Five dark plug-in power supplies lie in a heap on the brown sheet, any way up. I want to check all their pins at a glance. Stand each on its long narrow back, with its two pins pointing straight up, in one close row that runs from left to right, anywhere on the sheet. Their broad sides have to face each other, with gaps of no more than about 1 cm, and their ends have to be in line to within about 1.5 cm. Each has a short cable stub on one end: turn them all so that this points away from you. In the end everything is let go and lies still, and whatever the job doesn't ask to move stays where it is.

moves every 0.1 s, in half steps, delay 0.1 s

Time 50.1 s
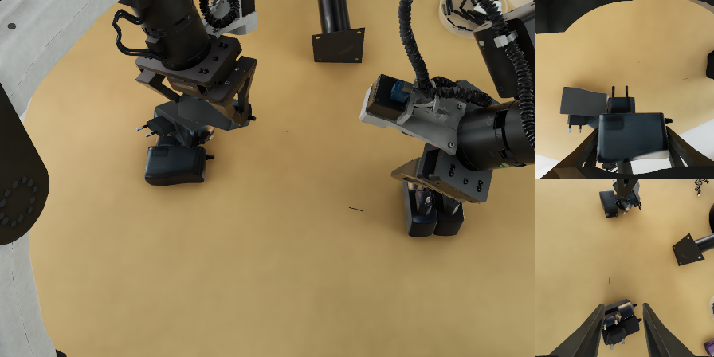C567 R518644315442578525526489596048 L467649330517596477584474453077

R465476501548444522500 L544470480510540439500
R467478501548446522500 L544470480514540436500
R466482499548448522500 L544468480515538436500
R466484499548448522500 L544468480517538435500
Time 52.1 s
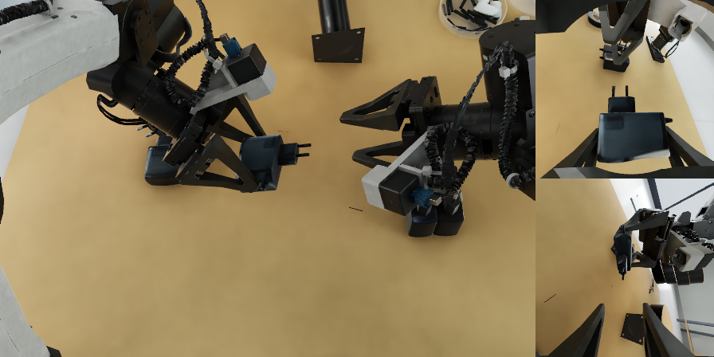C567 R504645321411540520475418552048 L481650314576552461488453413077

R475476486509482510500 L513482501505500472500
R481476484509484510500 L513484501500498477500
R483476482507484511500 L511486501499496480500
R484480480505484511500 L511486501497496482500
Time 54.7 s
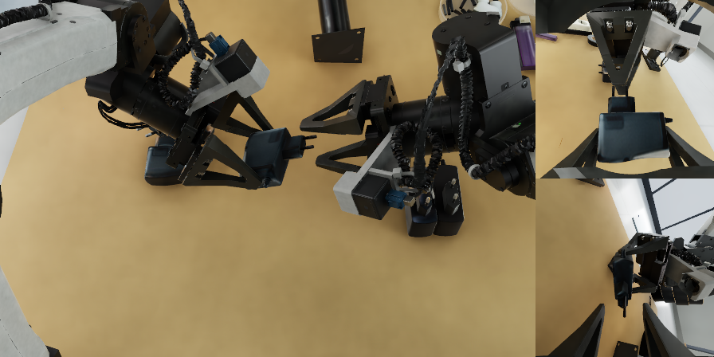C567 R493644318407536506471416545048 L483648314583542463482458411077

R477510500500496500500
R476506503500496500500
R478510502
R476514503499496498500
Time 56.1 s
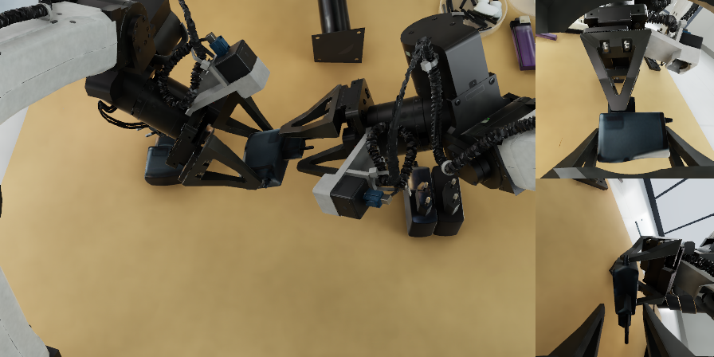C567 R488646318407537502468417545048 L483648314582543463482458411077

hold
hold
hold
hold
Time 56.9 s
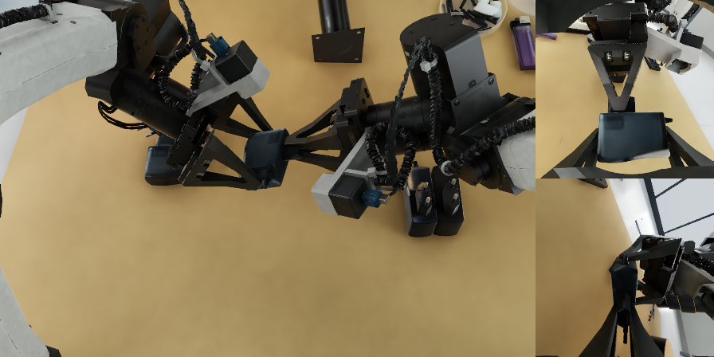C567 R488646319407537503468417545014 L483648314582543463482458411077

R500498500501500502487
R500498500501500502487
L500498500500500500518
L500498500500500500518
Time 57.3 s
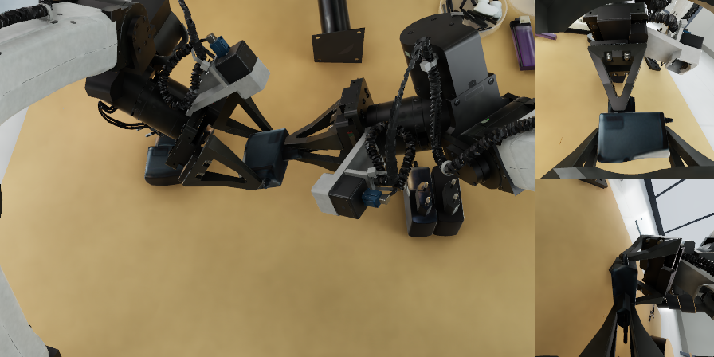C567 R487646319407537503468416545014 L483648314582543463482458411081

L500498500500500500512
hold
hold
R501504498
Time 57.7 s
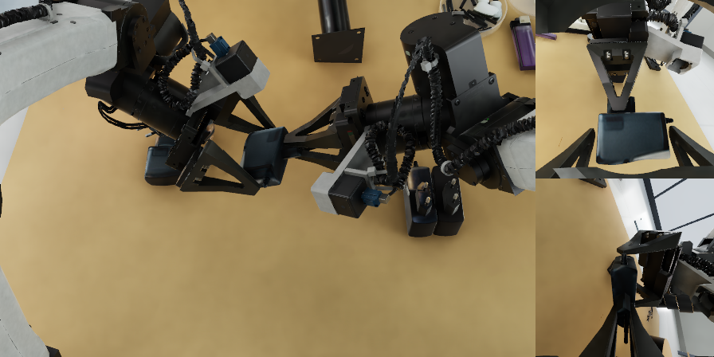C567 R487645319407536503469416544014 L483648314582543463482458411093

R501504498 L487492506502496499500
R501504498 L473484514504490499500
R507506494 L456476520506484498500
R511508493 L446474523506480498500
R516508491488504487490 L457480518502486506500
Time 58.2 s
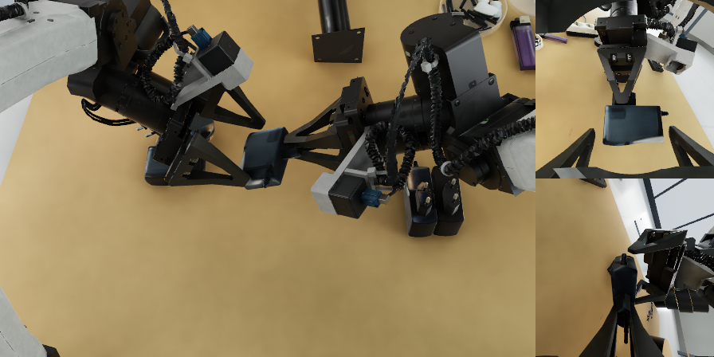C567 R488646318407537503469416544014 L477645318585543471489461409093

R520504488479506475490 L470490510495492514500
R525500487471512462490 L479498508490496524500
R530486488474516457490 L478498517488496532500
R535478484475518455490 L476498525489494536500
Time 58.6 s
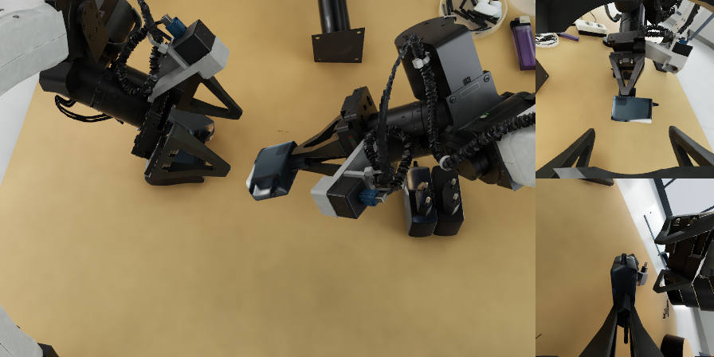C567 R490650318413549502460428557014 L473643320583548474495460409093

R537482475473518454490 L474502526488492539500
R540490470470520452490 L471510523484490540500
R543494467470522450490 L471514524483490542500
R545492467470524450490 L472518526483490542500
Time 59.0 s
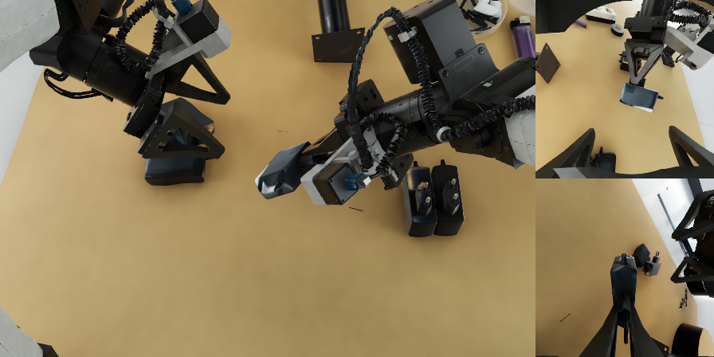C567 R494650316424565502453443567014 L471641323577559476503458409093

R545486469472526450490 L472524526481488543500
R539482475455550465490 L471532524479488543500
R530482479438574478490 L471534524479486545500
R524482483424594488490 L473532524481486545500
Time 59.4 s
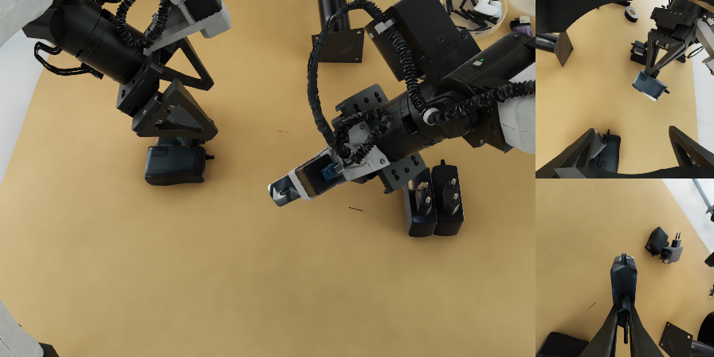C567 R498652313439579500459470586014 L467641329566572478518457412093

R515476488417604494490 L475532523483488544500
R509472489416610496490 L475532523483488544500
R506470492416612498490 L476534525483486544500
R504468493416612498490 L475534523485484544500
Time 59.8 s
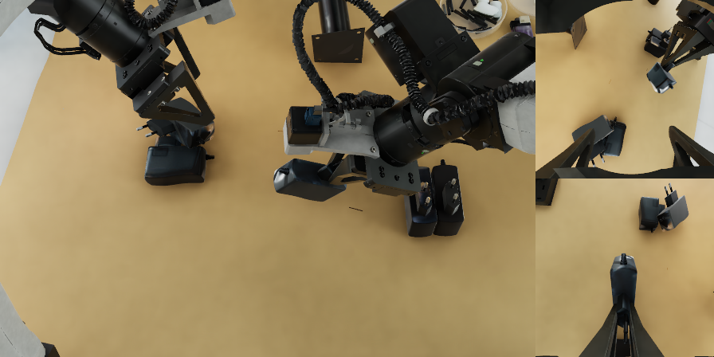C567 R500653312442581498509509599014 L464642333554582480532458415093

R505468495417614500490 L475534523487484545500
R505466495417614500490 L473534524487484545500
R503466495417614500490 L474534528489484544500
R512470490439592488490 L473536528489484544500
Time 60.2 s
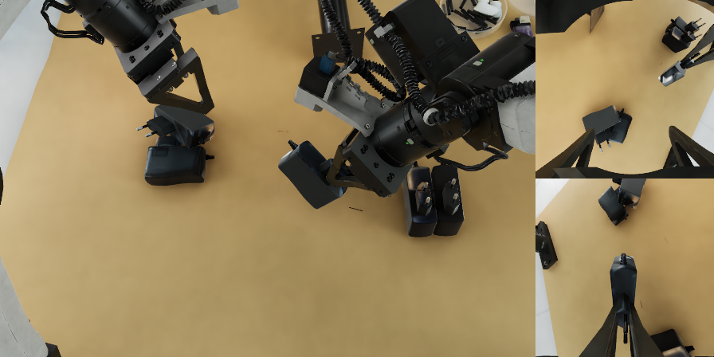C567 R500653312441581497558545568014 L462643337541589482545463419093

R523472485456570475490 L472536526489484544500
R531474483471550464490 L472538526491484544500
R537478484480542458490 L471538524494482545500
R545492481483538453490 L471540524494482545500
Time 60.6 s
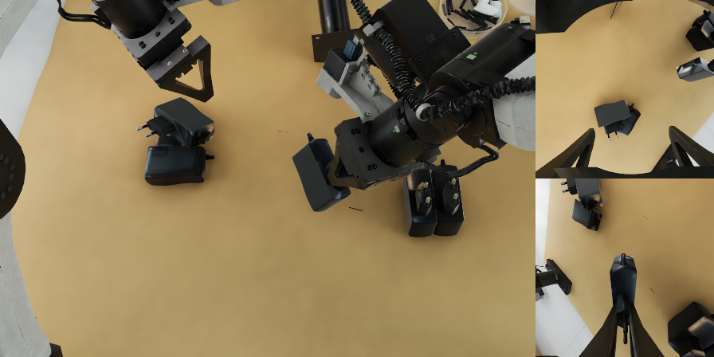C567 R502651311450587498580547538014 L459644341527595484557470424093

R550504480482538449490 L472540526496482545500
R553514483483538445490 L472542526498482544500
R554520485484538442490 L471546523498482546500
R550518486486538442490 L474544518499484542500
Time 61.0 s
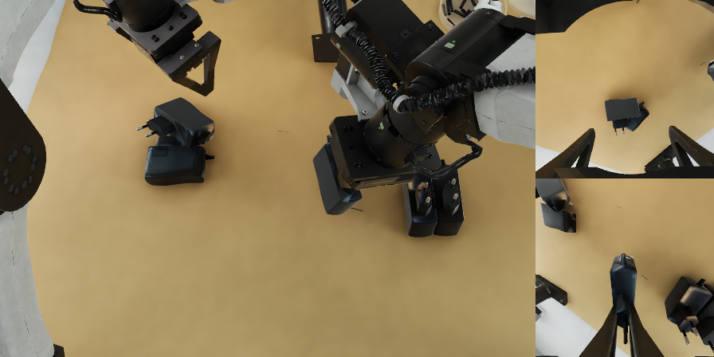C567 R505653309468595498593532520014 L457647344513598486568481429093

R548512487490538442490 L479542514500486537500
R551512488491528453490 L482542509496492530500
R553514488492520463490 L484542509494496522500
R555514489492512471490 L485544506493498519500
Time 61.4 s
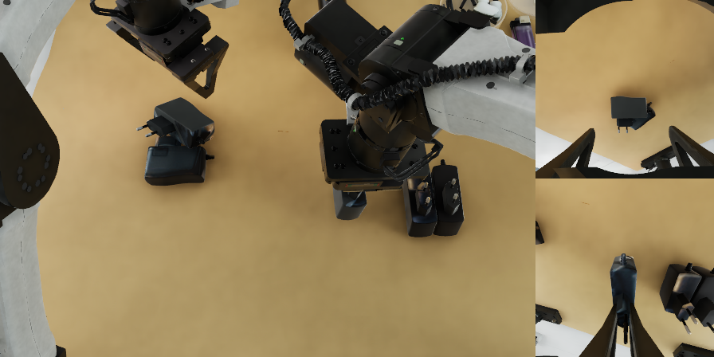C567 R507656309485599497599516505014 L456650345503599486573488433093

R549510491491508475490 L487540506492500515500
R547512489492504477490 L488536503494500514500
R546514487492504477490 L490538503492502515500
R547514489492504479490 L490540503492502515500
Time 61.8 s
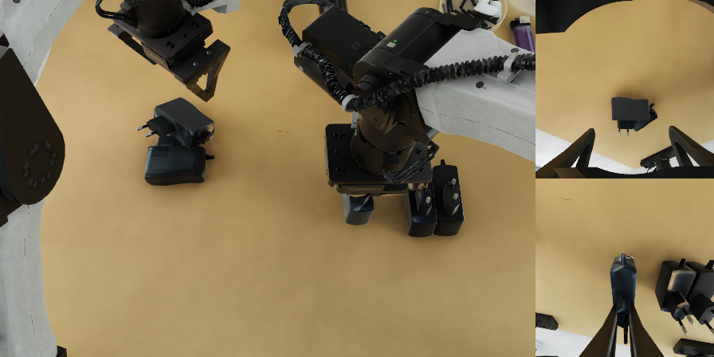C567 R509658308488599495599512503014 L455651345502599485574489434093

R549514489490504480490 L490542501491502513500
R549512489490504480490 L490536503493502512500
R546512487492502479490 L490532503493502512500
R544508486493502481490 L490532503493502512500
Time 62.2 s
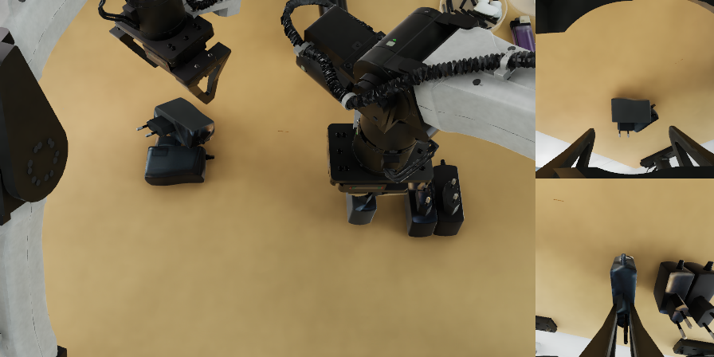C567 R510659309489599495599511501014 L455653345501599484574488434093

R541506484493502481490 L490532503493502512500
R541506484493502481490 L490530503495502512500
R542504486493502481490 L490528503495502512500
R538504486493500483490 L492524502494502510500
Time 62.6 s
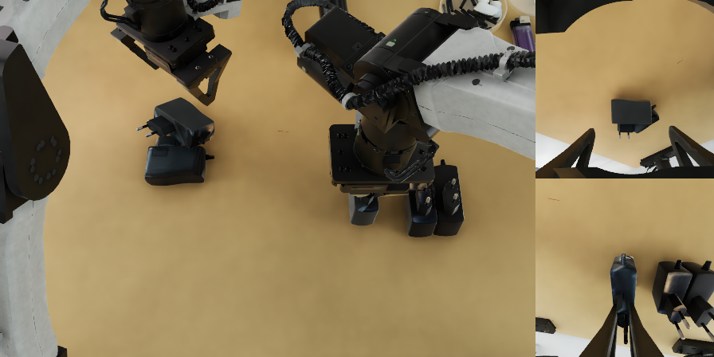C567 R511659308491599494600509501014 L454655345499598482574488434093

R530504488494500487490 L496514501498502507500
R520504490495500491490
R511502493496500495490 L500494500
R503500497 L500494500
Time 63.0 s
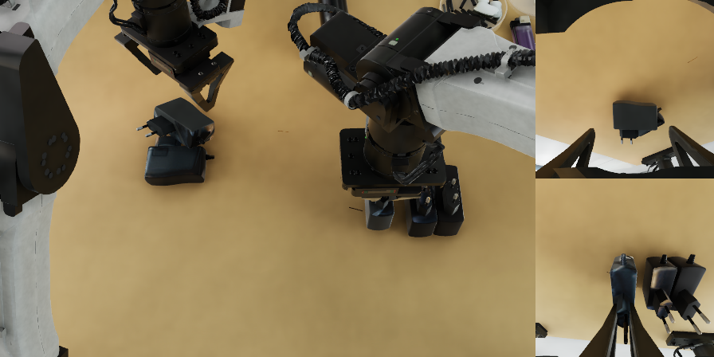C567 R515659307497600492600503500014 L454657345496598481574490433093

L500494500
L500496500
R497498503
R497498503
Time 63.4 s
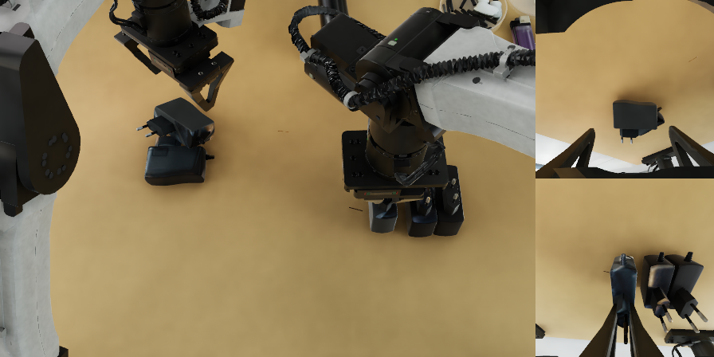C567 R515660307498600491600502500014 L454657345496598481574490433093

R497498503
R496498501
R496498501
R496498501
R496498501
R496498501
R496498501
R496498501
R496498501
R496498501
R506502500500500500490 L500520492493500504500
R514504498498502499490 L502536485487498506500
R518504497 L501542481485498506500
R518506497 L502554479483500507500
R517508493495502497490 L500560477481500507500
R512508492 L497560476479500508500
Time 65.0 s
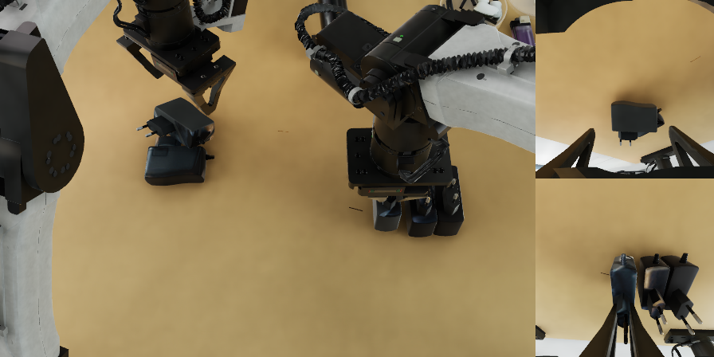C567 R517660307498600491600502498014 L454659344495597478575489434093

R512506492 L497560474479500508500
R512510490 L495556474481500507500
R510510491 L495550474483500507500
R508512492495500497490 L495548474483502507500
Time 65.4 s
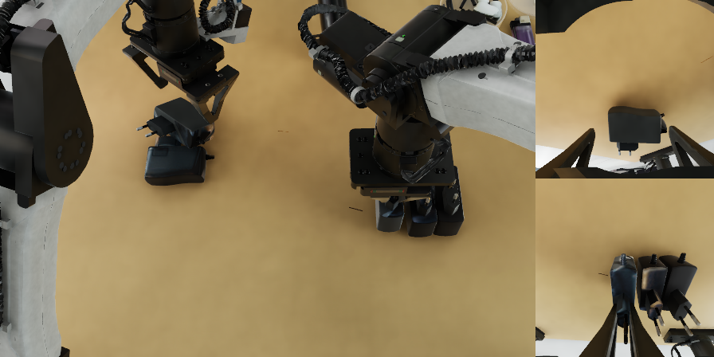C567 R518661307499600490600501498014 L454663343493596474575488435093

R505510495 L497550474483502507500
R505512495 L497550474483502507500
R505512495 L497546476485502504500
R505510495 L497540480487500504500
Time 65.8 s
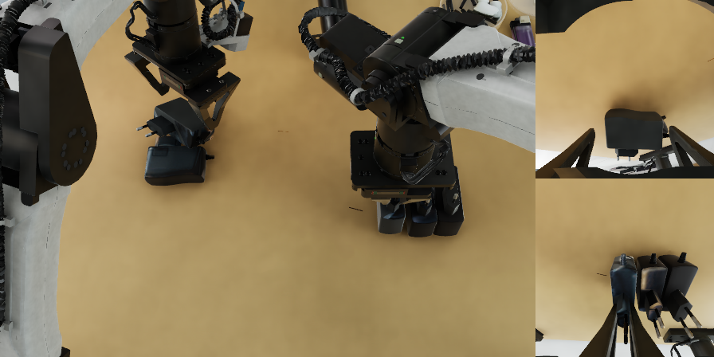C567 R518661307499599490600501498014 L454665342492596471575487435093

R505508495 L497536482487500504500
R505508495 L497534482489500505500
R505508495 L497534482489500505500
R505508496 L496532485489500505500
